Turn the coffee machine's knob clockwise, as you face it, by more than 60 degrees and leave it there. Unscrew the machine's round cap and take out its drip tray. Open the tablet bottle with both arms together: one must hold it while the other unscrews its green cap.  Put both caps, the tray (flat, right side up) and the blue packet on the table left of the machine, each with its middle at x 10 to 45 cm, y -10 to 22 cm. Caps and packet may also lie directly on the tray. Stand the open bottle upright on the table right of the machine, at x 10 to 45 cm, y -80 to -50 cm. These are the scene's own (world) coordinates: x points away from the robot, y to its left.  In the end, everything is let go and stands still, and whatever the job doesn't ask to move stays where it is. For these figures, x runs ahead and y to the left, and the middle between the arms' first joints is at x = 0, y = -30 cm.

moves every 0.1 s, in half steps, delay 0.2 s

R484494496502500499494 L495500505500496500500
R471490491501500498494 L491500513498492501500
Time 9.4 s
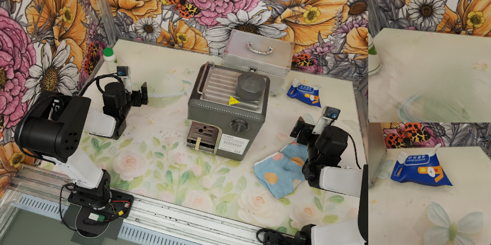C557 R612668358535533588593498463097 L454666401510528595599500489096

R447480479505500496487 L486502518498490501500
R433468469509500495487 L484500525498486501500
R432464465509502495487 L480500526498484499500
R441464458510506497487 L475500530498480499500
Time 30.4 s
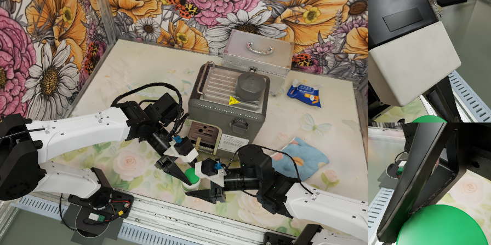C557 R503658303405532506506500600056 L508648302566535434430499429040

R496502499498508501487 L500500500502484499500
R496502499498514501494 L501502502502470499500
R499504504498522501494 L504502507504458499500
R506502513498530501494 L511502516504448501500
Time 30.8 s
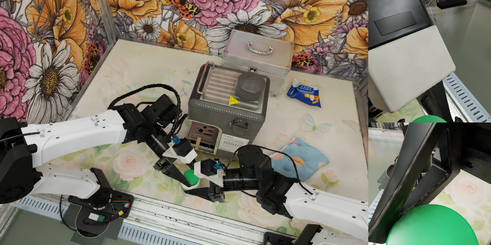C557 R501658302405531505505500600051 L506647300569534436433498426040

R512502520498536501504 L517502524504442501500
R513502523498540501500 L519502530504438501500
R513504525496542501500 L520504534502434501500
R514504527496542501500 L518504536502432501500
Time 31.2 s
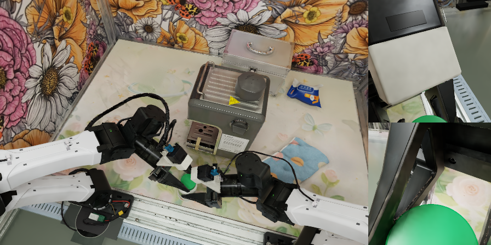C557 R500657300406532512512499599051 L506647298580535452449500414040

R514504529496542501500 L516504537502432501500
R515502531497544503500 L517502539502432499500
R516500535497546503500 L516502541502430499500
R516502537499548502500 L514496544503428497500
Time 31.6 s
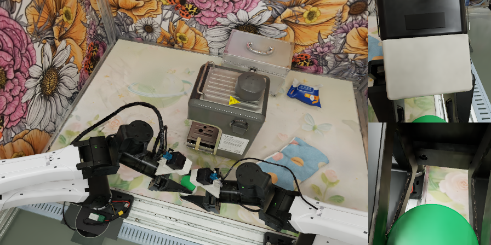C557 R500658299408532521522500597051 L506647298589537474471502404040

R517500539499548502500 L512492544505428495500
R517496539499546504500 L510486545504430493500
R517492539501544504500 L510480545503432489500
R516492537502540506500 L509474541501440487500
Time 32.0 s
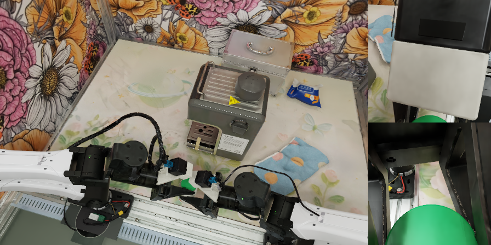C557 R501659300412534532535501594051 L506649299591540498496504400040

R516492535502536506500 L509466539501446487500
R515490531502532508500 L508460535501456487500
R514490527502528508500 L507458531501462487500
R511490524502522508500 L503464526499470490500
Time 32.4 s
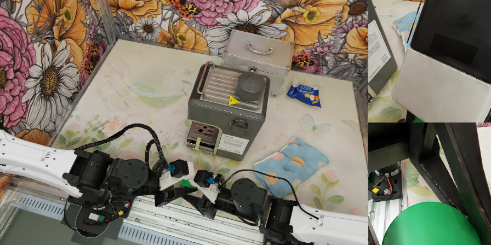C557 R501660301416535542545501589051 L507648301590539518517506402040

R509492518502518508500 L501468525500474492500
R506492513502514506500 L497474528503476495500
R503494510502512506500 L497478526503478495500
R503494510502510506500 L494480522503480495500
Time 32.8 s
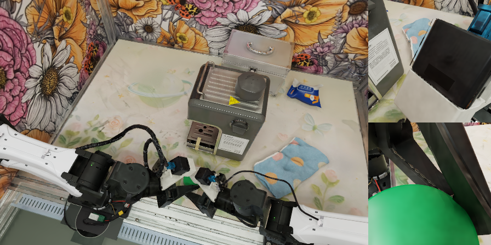C557 R502660303419535548551501586051 L508644301590537522522504402040

R503496510502508506500 L493482521503482497500
R503494510502506508500 L493484521505484496500
R502492508502506508500 L496484522505484495500
R502490508502506508500 L498488521503484495500
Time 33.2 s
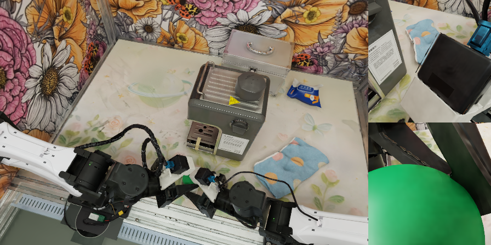C557 R502660303420535549552501585051 L507642301590537524524504403040

R504492507502506508500 L498488521503486495500
R504492507502506506500 L498488521503486495500
R504492507502506506500 L498488521503486495500
R504492507502506506500 L498488521503486495500
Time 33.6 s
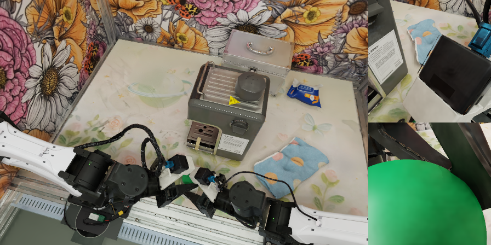C557 R502660304420535549553501585051 L507643301589538525525504403040

R504494507502506506500 L498488521503486495500
R504492507502506506500 L500486521503486495500
R504492507502506506500 L500486521503486495500
R504494507502506506500 L500486521503486495500
R504494507502506506500 L500486521503486495500
R504494505502506506500 L500486521503486495500
R504494505504504505500 L500486521505486495500
R504494505504504505500 L500486521504486493500
R504496505502504506500 L500486521504486493500
R504496505501504504500 L500486521503486495500
R504496505501504504500 L500486521502486493500
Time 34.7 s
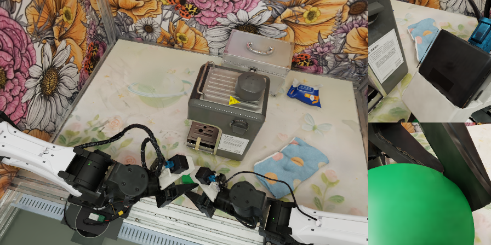C557 R502660304420534550553501585051 L507642301589538525525504403040

R504496505 L499486519502486493500
R504496505 L499486519502486493500
R504496505 L500486521504486493500
R504496505 L500486521505488495500
R503496503 L500486521505488495500
R503498503 L499486519505488495500
R501498504 L499486519502488493500
R516500498 L484484525502488493500
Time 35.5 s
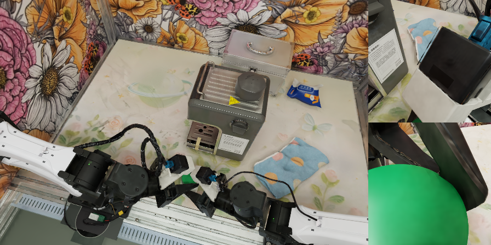C557 R503660304420533550554501584051 L507642301589538525525504403040

R531504493 L469480531502488493500
R558506501502510501500 L467484538504484501500
R575502510502518499500 L472486541504482507500
R578506518499524498500 L483492542506480513500
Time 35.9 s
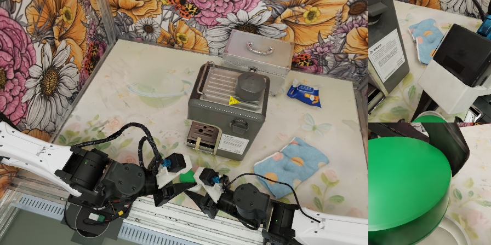C557 R507660303420532552555502584051 L503640302590536524525502403040

R583512523498530494500 L497498549504476522500
R587522528495534491500 L507502554503472526500
R589528529493536489500 L511500555502470529500
R592528533493538489500 L506504559499472527500
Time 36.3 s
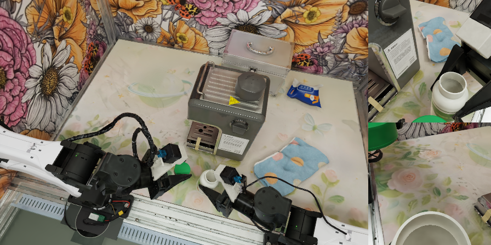C557 R519657306427528562565502576051 L503638307584543532532506406040

R594530532493540489500 L495502566499474525500
R591530529493538489500 L489502565498476523500
R587530528490536488500 L474504570499480519500
R584530527490534488500 L460508573500484516500
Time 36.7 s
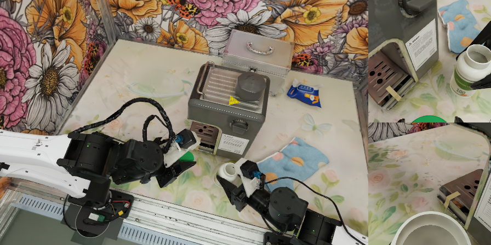C557 R532657312441527576579503561051 L504638316573555540543508410040

R584526525491534490500 L448514581502486516500
R562528516491524490500 L458508559505492511500
R564526515492526492500 L457508553506496507500
R573526517492528492500 L453514556506498507500
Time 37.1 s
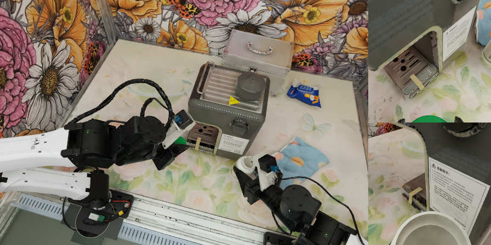C557 R543657316454528584588503547051 L499640326565562545550509414040

R583522521492532494500 L443520565505496505500
R586520520492532494500 L446526560506500507500
R583522516492528492500 L454528552504506505500
R583520514492526494500 L459526549505508505500
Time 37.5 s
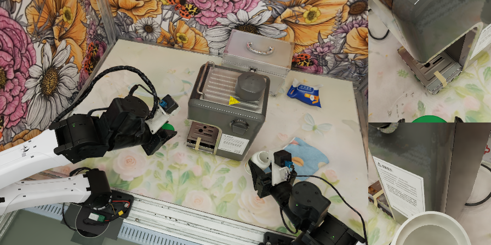C557 R556658321471529591595503530051 L490640336563561549555509417040

R552518507492514494500 L476524534505508503500
R547518504492508494500 L477522536506510500500
R550516501492506494500 L472522549506508498500
R565512503495512495500 L462524564508502498500
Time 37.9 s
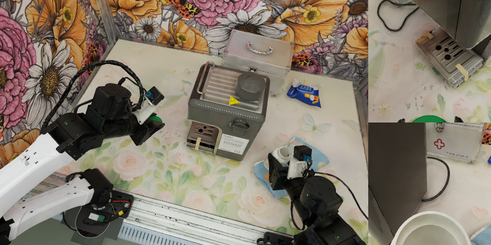C557 R570659324489531594599503511051 L483643344562562547555509417040

R556512499495506495500 L467532569506504498500
R538512496493496496500 L473536568506508498500
R531510493493492498500 L470536573508508498500
R517508493495488497500 L479528558510508497500
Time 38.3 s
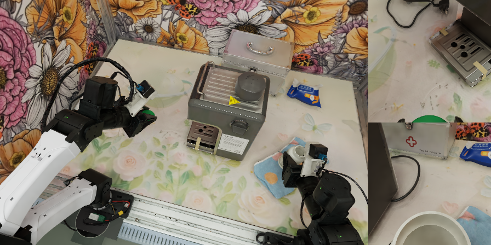C557 R585660325503532595600502496051 L475648354561562549558506419040

R511508493495484497500 L479528560510508497500
R512506492495482497500 L478534564510506497500
R523506492495484497500 L469538575510502497500
R511502493498484499500 L473532561510502497500
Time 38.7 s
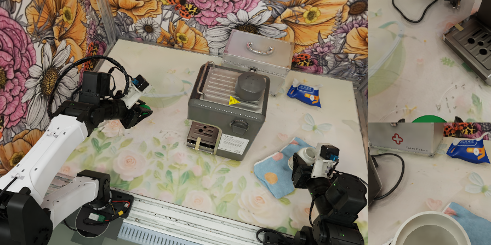C557 R592661324506534594600501494051 L471653364563561547557504418040

R506496492499480498500 L473534559510502497500
R510490491503480497500 L470534564512502497500
R526492489501482498500 L464544572509500495500
R515486494503480495500 L469534562510500497500
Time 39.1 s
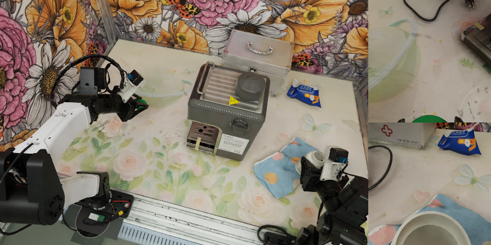C557 R599664321506537593600502492051 L466659373565560547558501418040

R514480492506478492500 L468526563513502496500
R520478488510478491500 L465520570515502496500
R535480482508482492500 L456526581513502494500
R523482487508480492500 L464522566513502496500
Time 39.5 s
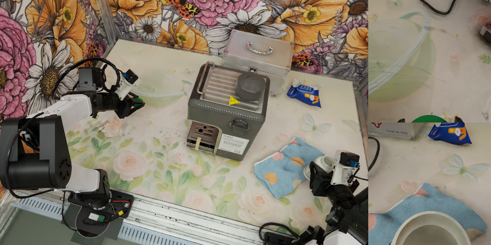C557 R606666318506540591600503492051 L461667382567558547558498419040

R518484489508478492500 L463524562513502496500
R519490485508478492500 L461528563513502494500
R528496480507482496500 L453538571511502493500
R519496485507482496500 L460532559509502495500
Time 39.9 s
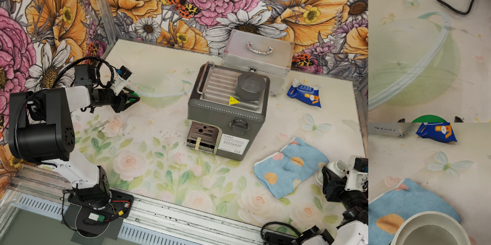C557 R614667315507540591600502492051 L456671390569555548558498419040

R509502489509482495500 L464536551509502495500
R507510488509484495500 L464540551509504495500
R509512487508486498500 L462548550507502496500
R502520493508488500500 L468558536505502496500
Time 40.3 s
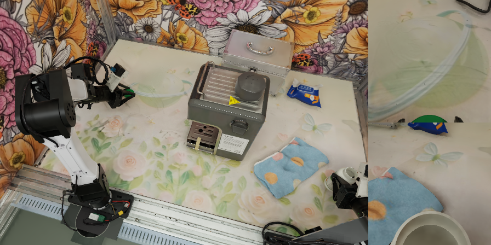C557 R621671311505542591600501494051 L450678401572550549558497418040

R492524502510488499500 L482560517
R485522504512488499500 L488552508
R481520499511490501500 L488544503
R482506501511492503500 L488528503
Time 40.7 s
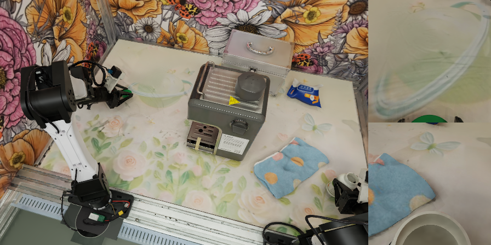C557 R623677309504543590600500496051 L447686405573548548557496418040

R479506500508494506500 L492520500
R480506501504494507500 L493518498
R480506501503496510500 L495518497
R478506502503496510500 L495520495498498501527
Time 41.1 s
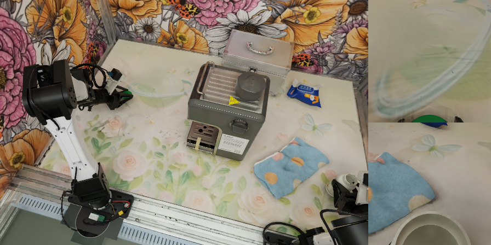C557 R624677310503539592600496498051 L446687406573547549557499418040

R480506501503496510500 L496520495498498501527
R479506500501496512540 L496522495496498501516
R479506500501496512540 L498522492
R478506502502496514530 L498506492494498502500
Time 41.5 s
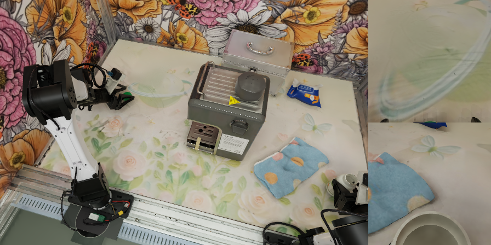C557 R624677310504539592600495498059 L446687406573546550557500418066

R478506502502498514508 L498490492494498500500
R478506502502498514500 L505462488494500500531
R478508502502496514500 L511432487496504501531
R476508503502496514500 L508432492501504502516
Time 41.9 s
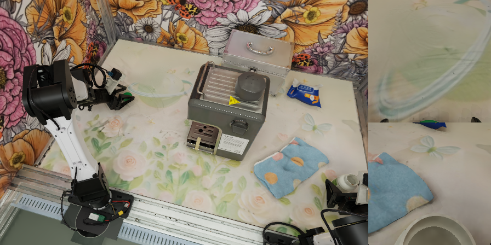C557 R624677310504539592600495498096 L446687405573547549557498418081

R477502498502496514500 L522432488500508500500
R476496496500496515500 L537442475496512499500
R476494494500496515500 L543448469492514500500
R478478487501496512500 L547438468496516499500
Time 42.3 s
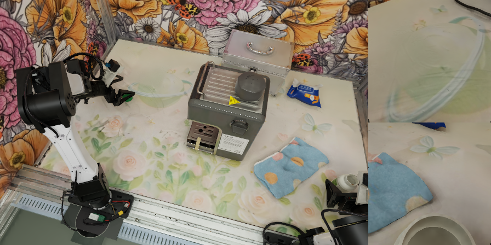C557 R624677310504539592600495498096 L448675406574546549555500416096

R483466482503496512500 L547434468496518499500
R482460480503496512500 L545440467496518499500
R474458480504494513500 L549440466496520499500
R466454480504492515500 L551438461496520499500
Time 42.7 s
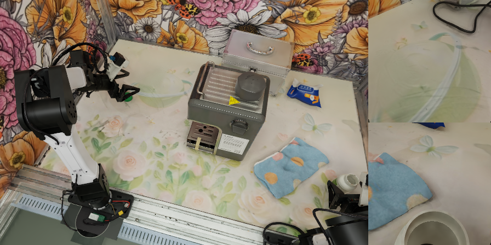C557 R625675308505540591600494497096 L455665402579546542547499412096

R464454483507492517500 L550442461496520499500
R464450496507488517500 L550438461496520499500
R462448506507484517500 L550436461496520499500
R464446512505484517500 L548440462494518500500
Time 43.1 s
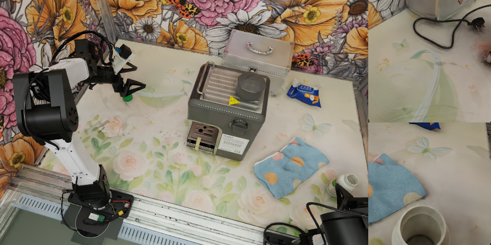C557 R626669303505542590600493498096 L464654398583545532537499407096

R466448534502478516500 L548438458494518500500
R467452555496472516500 L546436456496518499500
R473458561494470514500 L545440459496518499500
R485468566490472515500 L543438459496518499500
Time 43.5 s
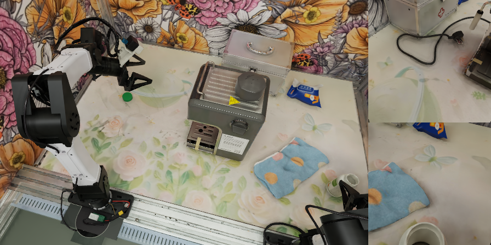C557 R624662308495543590599491510096 L472644394586545523527498404096

R495482572485474514500 L545438459496518499500
R496488576485474514500 L542438457494518500500
R502492576484476511500 L542442455494518500500
R507496577485478506500 L540442456494518500500
